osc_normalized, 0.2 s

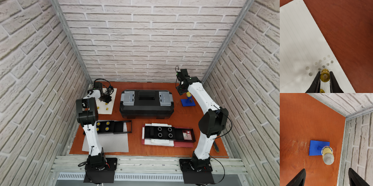R 473 -290 222, 49 -40 -77, 17 -83 54, 67. L 500 334 35, 40 -25 -88, -50 -87 2, 15. Camera -118 60 895, 63 0 -78, 1 -100 1

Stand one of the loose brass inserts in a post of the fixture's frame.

[0.000, 0.000, 0.000, 0.000, 0.000, 0.000, -0.42, -0.172, -0.043, 0.106, -0.003, 0.001, -0.032, 0.83]
